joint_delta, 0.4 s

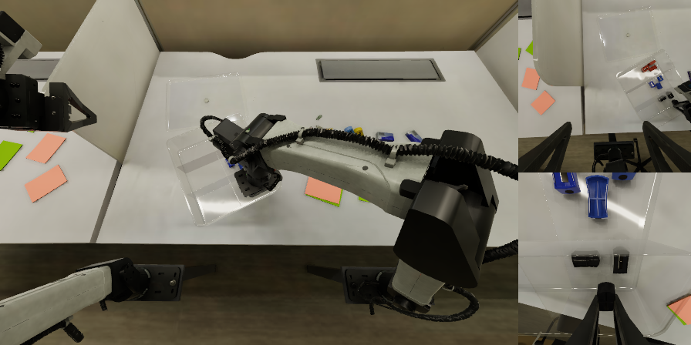R joints 54 120 93 -63 0 27, 238 13 46, 1 2 -100, 45 -89 -1, 18. L joints 12 77 97 -84 7 12, 275 348 296, 46 -2 -89, -3 -100 1, 94. Camera 57 5 554, 41 1 -91, 1 -100 -1

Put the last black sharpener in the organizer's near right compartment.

R505539520516502499487
